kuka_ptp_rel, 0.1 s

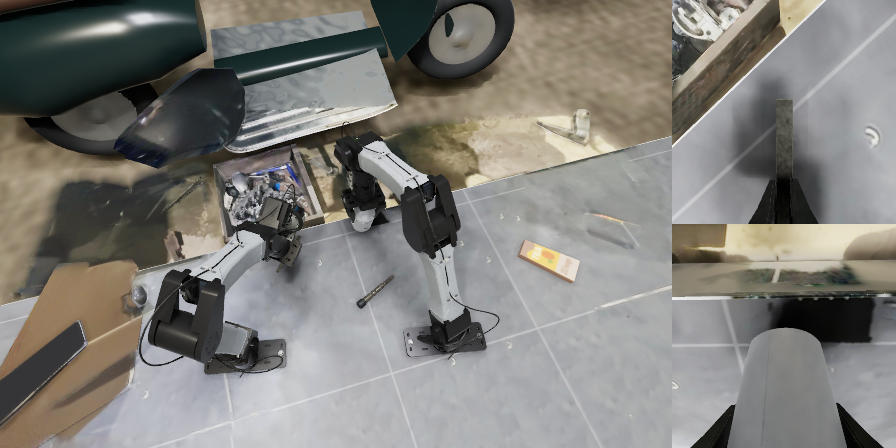R joints 25 125 106 -82 -3 15, 336 -80 78, -19 -3 -98, 18 -98 -1, 60. L joints -22 81 43 -34 3 9, 260 133 52, 28 -17 -95, -52 -85 0, 10. Camera -165 27 973, 48 -3 -88, -8 -100 -1

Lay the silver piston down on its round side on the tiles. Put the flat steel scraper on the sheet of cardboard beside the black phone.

R: PTP_REL {A1 -0.04, A2 0.16, A3 0.16, A4 -0.08, A5 -0.02, A6 0.03}
R: GRIP(19.4)
L: GRIP(0.0)
